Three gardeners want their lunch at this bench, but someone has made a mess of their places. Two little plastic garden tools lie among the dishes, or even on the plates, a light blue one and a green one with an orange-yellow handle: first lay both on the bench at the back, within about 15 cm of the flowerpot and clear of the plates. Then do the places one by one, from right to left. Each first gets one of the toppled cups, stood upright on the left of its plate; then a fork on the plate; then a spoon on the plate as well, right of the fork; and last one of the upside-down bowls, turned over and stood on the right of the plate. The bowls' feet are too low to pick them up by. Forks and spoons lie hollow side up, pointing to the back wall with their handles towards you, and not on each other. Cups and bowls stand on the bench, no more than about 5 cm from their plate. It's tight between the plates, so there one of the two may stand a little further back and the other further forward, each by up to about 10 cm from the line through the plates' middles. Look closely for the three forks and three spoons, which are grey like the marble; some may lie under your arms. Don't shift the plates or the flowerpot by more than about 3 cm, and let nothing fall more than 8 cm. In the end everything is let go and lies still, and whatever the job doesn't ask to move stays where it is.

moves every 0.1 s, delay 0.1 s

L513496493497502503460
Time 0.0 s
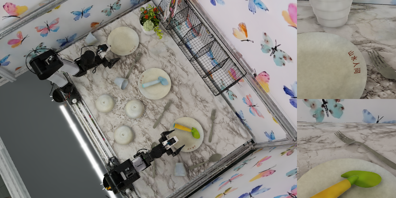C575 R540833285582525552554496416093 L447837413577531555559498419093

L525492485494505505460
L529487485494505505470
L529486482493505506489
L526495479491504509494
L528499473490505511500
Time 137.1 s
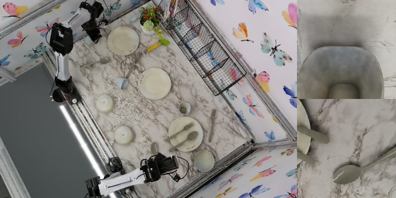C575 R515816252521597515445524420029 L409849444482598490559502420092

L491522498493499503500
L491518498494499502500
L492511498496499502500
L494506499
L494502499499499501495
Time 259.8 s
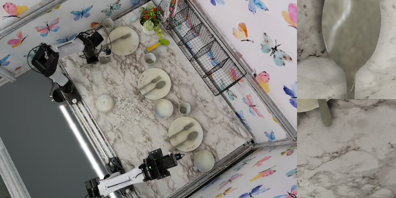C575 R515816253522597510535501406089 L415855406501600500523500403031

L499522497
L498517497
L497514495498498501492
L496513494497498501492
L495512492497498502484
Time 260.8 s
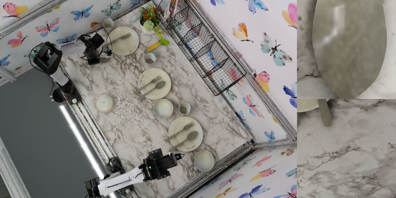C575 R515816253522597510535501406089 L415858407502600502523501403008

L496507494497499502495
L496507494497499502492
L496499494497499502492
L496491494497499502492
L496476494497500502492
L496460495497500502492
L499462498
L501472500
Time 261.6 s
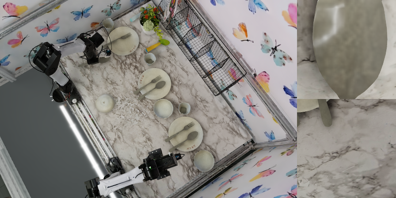C575 R515816253522597510535501406089 L415852406500600500524500403008

L498486496
L497492496
L500492499
L501492500
L502492501
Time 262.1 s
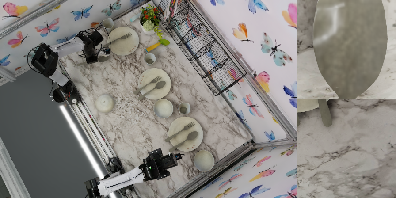C575 R515816253522597510535501406089 L414850405499600498524498403008

L503493502
L503495502
L502498501
hold
hold
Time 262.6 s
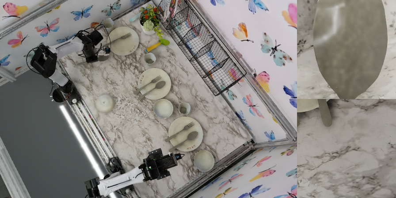C575 R515816253522597510535501406089 L414848405500600499524499403008

hold
L512494508500499500492
L523488515500497500492
L525488516500497500492
L526493516498494502492
L524496513496493504492
L522498512496493505492
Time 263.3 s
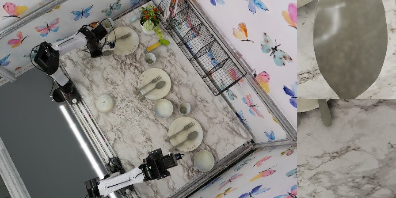C575 R515816253522597510535501406089 L426841414503600501527500404008

L524498514496492504492
L524500516496490505492
L519503513496492505492
L522504513496491505492
L524505512496491506492
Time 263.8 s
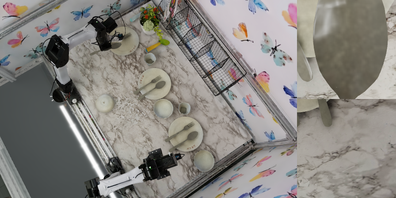C575 R515816253522597510535501406089 L436838421502600500535499406008

L519506510497492505492
L521508510497492505492
L521510509496491506492
L530515515497490506492
L532522516497490506492
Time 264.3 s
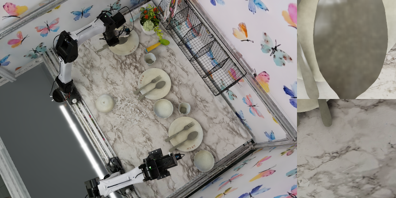C575 R515816253522597510535501406089 L451838429501600499544499410008

L518522508496492507492
L509527505496493507492
L502529503497494507492
L504531505498494506492
L505531506498495505492
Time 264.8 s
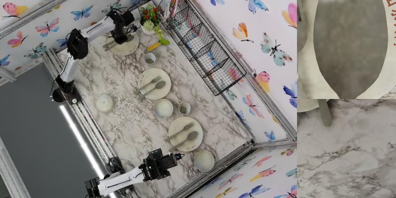C575 R515816253522597510535501406089 L456844432498600496549498413008

L504526506499496504492
L502523504500498503492
L501522503500498503492
L500523502
L498526501500499503492
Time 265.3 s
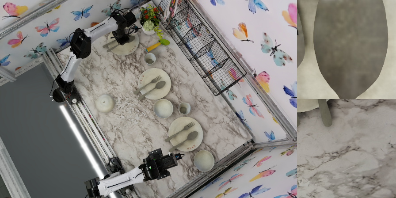C575 R515816253522597510535501406089 L457847433497600496551498414008

L497528500499499504492
L496527499499499504492
L497524499499499504492
L496524499499499504492
L496522498499499504516
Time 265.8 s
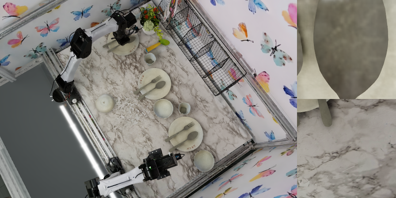C575 R515816253522597510535501406089 L458850434498600497551498414008

L495522498499499504516
L495520498499499505513
L495519498499499505500
L495518498499499505500
L495518498499499505500
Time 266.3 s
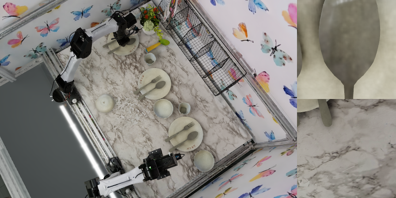C575 R515816253522597510535501406089 L458851434498600497552498414023

L495517498498499504500
L496513498499500503500
L498506499
hold
hold
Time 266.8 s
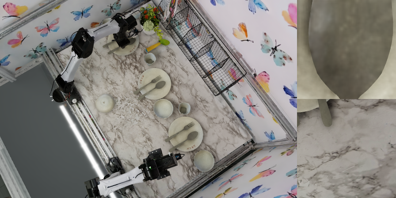C575 R515816253522597510535501406089 L456856433494600495552499415023

hold
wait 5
R496504514503497501495 L499484499
R491508528507495503495 L499469498500499499500
R490509530507495503490 L499464498
R488511534509495504490 L497457491501497496540
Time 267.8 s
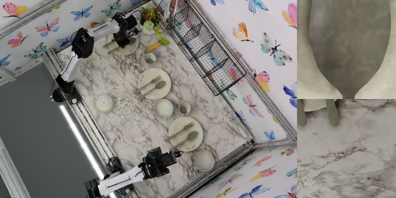C575 R513817258520597513540504408082 L457853433494600495552499415023

R487512537510495504490 L493453482500496494540
R485513542512493505490 L490448474500495493540
R482513544512493506490 L491448468500495491531
R481512545513493507490 L491455464499494491521
R480512545512494507490 L490462462498494491506
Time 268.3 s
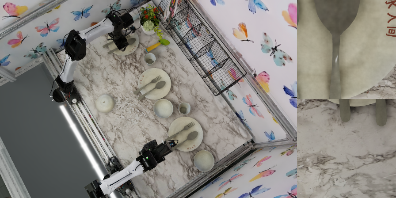C575 R506822274511596527549518415061 L452837423500600496557496418092

R478511544512494508490 L491468461498494491500
R477511543512494508490 L491472460498494490500
R476510541511493508490 L493473461498494490500
R473510540511493509490 L493476460498494489500
R472510540510493510490 L493479460498493489500
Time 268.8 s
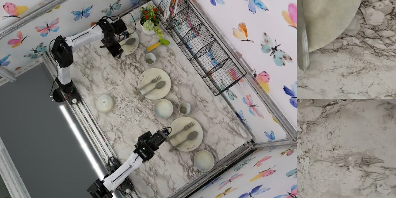C575 R497826287500593537555530422045 L447829409507600494560491421092

R471510539510493510490 L491483459497493489500
R469510537509493511490 L491485459496493489500
R467509536509493511490 L490488459496493489500
R466508535508493511490 L490490459496494490500
R464508534508492512490 L489492459495494490500
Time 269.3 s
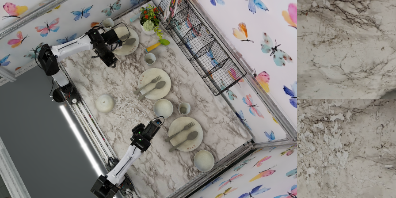C575 R485830300485589543559543432026 L440826391514598490564483425092

R463508532507492512490 L489493459494494489500
R462508530507492512490 L488496460494493490500
R460508529506492513491 L488497459493493490500
R459508528506491513492 L488499460492494490500
R459508527505491514494 L487501460492494490500
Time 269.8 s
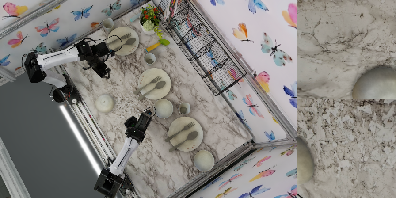C575 R471834311468584545560554441008 L432827374523596485566474430092

R457508524504491514495 L486502461491494491500
R457507523504491514500 L486502462490494491500
R459506521503491513500 L488502466490493492500
R469504516503493511500 L493501474492494493500
R482500510503496508500 L495500478492495494500
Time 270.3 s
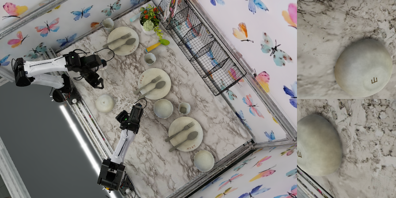C575 R456839318452578541558563449000 L424830360530593478567463436092

R491496507503499505500 L496500482493496495500
R495496505503499503500 L495500483493497495500
R495497504502499503500 L496499485494497495500
R495497503502499503500 L497499487494498496500
R495497503502499502500 L499499489495498496500
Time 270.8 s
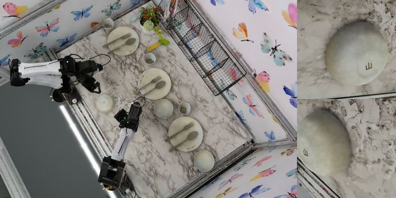C575 R455838319450576542557565450000 L421831354532591473568458440092

R496498502 L499499490495499496500
R497499501 L499499490496499496500
L499498490496499496500
L500498491496499496500
L502497494497499496500
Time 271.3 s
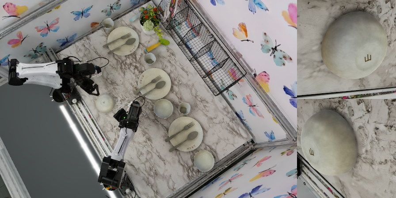C575 R454837320449574543556567452000 L419832351533590471569456443092

L503497496498499496500
L504497497498500496500
L504497498498500497500
L503497498499500497500
L503497498499501497500
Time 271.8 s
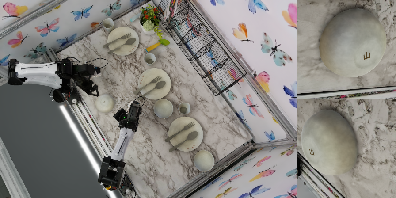C575 R454838320448574543556567452000 L419832351534589470569455444092

L503497498499500497500
L502498499
hold
hold
hold
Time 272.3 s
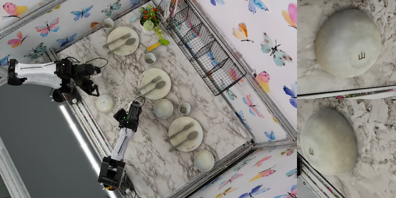C575 R454838320448574543556567452000 L419831350536588469568453444092

hold
R494512504 L505514496
R488524508 L510527491500501500500
R485532511 L513535488
R487535515 L519535490
R491531518502502499500 L523531492501498497500
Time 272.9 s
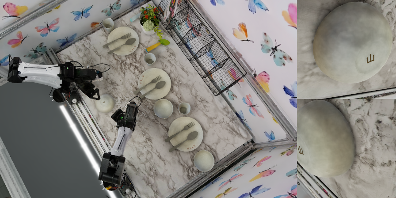C575 R447848321446574539556567451000 L420843345532589467567454442092

R494526519503503498500 L523526494501497495500
R497517516503503498500 L521515497501497495500
R498514515503503498500 L517511499501498494500
R499513514503502498500 L515508501502498495500
R499515512502502498500 L509511501502499497500
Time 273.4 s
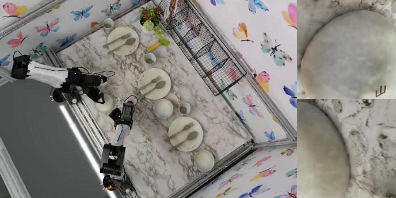C575 R444854325446574541556568452000 L424851344534588466567452443092

R500514509501502498500 L506510502
R500512508501502498500 L506508502
R501510508501502498500 L505508502
R501511507 L504508502
R501509505 L503507502
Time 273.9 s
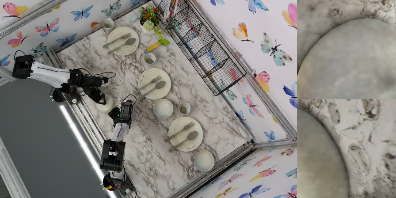C575 R443858327446573542556568452000 L426854343535587466566451443092

R502509504 L503507502
R503510503 L502509502
R504509503 L500509503
R504508502 L497509503502499502500
R500500500500500500505 L500500500500500500500
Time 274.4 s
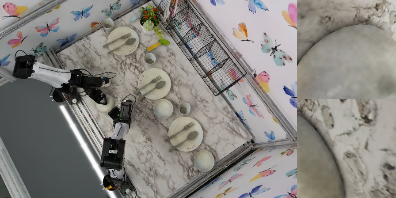C575 R442859327446573542556568452000 L427854343538586466565449444092

R500500500500500500505
R500500500500500500505
R500500500500500500505
R502502501500501499500 L497503502501499502500
R503503501 L495505503502499503500
R504504502500501498500 L494506504503498504500
R504504502 L494506504503498504500
R504504502 L494506504503499504500
R504504502 L494506504503499504500
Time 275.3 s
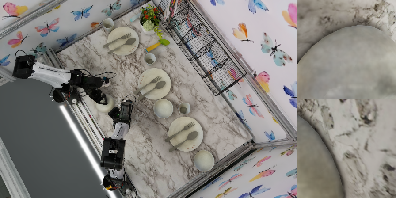C575 R442859327446573542555568452000 L428854343538586466565449444092

R504504502 L493506504503499504500
R504504502 L493506504503499504500
R503504501 L493506504503499504500
R503504500 L494506504503499504500
R503504499 L494506504503499504500
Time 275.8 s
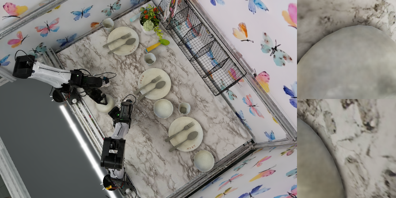C575 R443859328447573543556568453000 L428854343538586466565449444092

R502503499 L494506504503499504500
R501503498 L494506504503499504500
R500503499 L497501501501499502500
R500504499 L501497499500500500500
R500504499 L505495496498500498500
R501503499 L510494493497500496500
R501504499 L510494493497500496500
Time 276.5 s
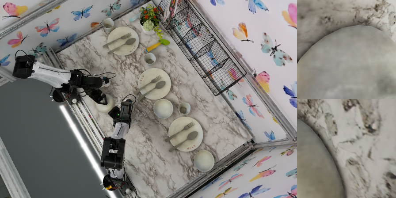C575 R443859328447573543556569453000 L428854343538586467566449444092

R501504499 L513493491497501495500
R501504499 L515492489497501495500
R501503499 L517492488497501494500
R501503499 L519490487496502494500
R500504499 L522488486496502493500
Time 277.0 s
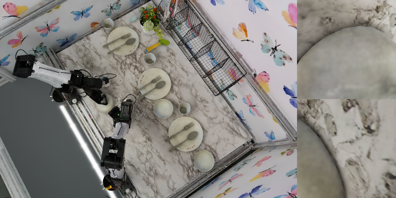C575 R443859328447573544556569453000 L428854343537587469567451444092

R500504498 L524487484496503493500
R500504498 L526486483496503492500
R499503499 L525486484495503491500
R498504499 L524486485495503491500
R496504499 L523486486495504490500
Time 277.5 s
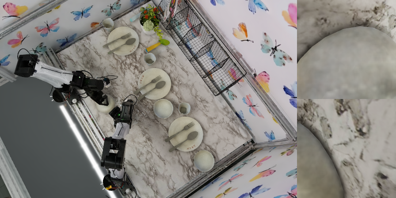C575 R444859328447573544555569452000 L429854342536588470568453444093

R496504499 L523486486495504490500
R496504499 L522486486495504490500
R496503499 L523486486495503490500
R496504499 L523486486495503490500
R496504499 L522486486495504490500
R496504499 L525482485494504489500
R496503499 L527478484493504487500
R496504499 L527474484493504487500
R496503499 L527471484494504488500
R496504499 L527464483494504489500
R496504499 L527458483494504489500
R496504499 L529461485494503488500
R496504499 L529466486493503486500
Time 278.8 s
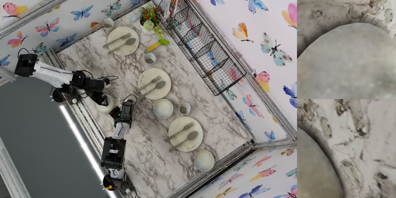C575 R444859328447573544555569452000 L428851341533590470569456443093

R496504499 L529470486493503485500
R496504499 L529471486493503485500
R496503499 L529471486493503485500
R496504499 L529471486493503485500
R497504499 L528472486493503485500
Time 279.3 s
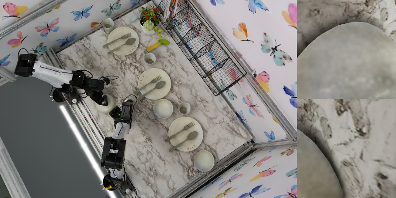C575 R444859328447573544555569452000 L428851341533590470569456443093

R496504499 L528473486494503485500
R496504499 L528473486494503486500
R497503499 L528474486494503486500
R496504499 L528474487494503486500
R496504499 L529472487493502485500
